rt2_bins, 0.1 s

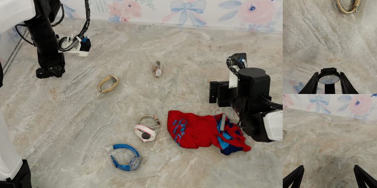R 387 -212 88, 88 7 -47, 13 -99 10, 91. L 374 315 102, 4 0 -100, -91 -40 -4, 40. Camera -121 -3 674, 60 7 -80, 11 -99 0

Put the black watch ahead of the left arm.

0 127 144 129 123 137 136 0 129 131 113 128 128 129 164
